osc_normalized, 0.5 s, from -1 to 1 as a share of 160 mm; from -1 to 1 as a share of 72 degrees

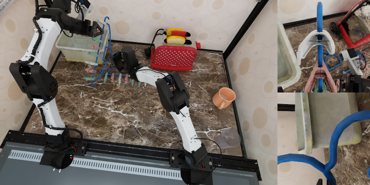R 481 169 129, 53 79 -32, -12 -31 -94, 6. L 494 223 301, 57 -51 -65, -42 -85 31, 88. Camera -148 -47 837, 51 3 -86, 11 -99 3

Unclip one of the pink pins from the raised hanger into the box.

[0.000, 0.000, 0.000, 0.000, 0.000, 0.000, 1.00, -0.001, 0.003, 0.001, -0.001, 0.000, 0.002, -0.15]
